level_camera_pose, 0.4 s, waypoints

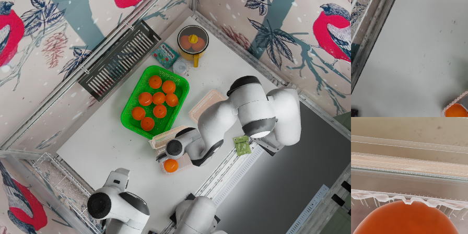R 6 1478 90, 1 100 0, 88 -1 47, 78. L -203 1071 -94, 0 100 1, 29 -1 96, 0. Camera 1523, 1 98 19, 100 -1 0
R502869273501600500588499547078 L449768226500600501529499596000

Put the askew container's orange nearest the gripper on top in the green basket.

R501868273501600500588500547078 L449768226500600501530499596000
